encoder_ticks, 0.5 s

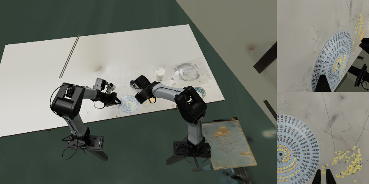R joints 46 114 73 -28 -1 -3, 306 7 31, 25 27 -93, 74 -67 0, 11. L joints -12 100 37 -8 43 -25, 269 139 14, 11 -71 -70, 5 -70 72, 0. Camera -182 4 1000, 48 1 -88, 6 -100 2
2568,3343,2878,1732,2041,2019,11,1916,3180,2470,1958,2533,1762,0

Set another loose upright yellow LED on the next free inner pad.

2566,3353,2860,1763,2041,2018,10,1916,3180,2470,1958,2533,1762,0
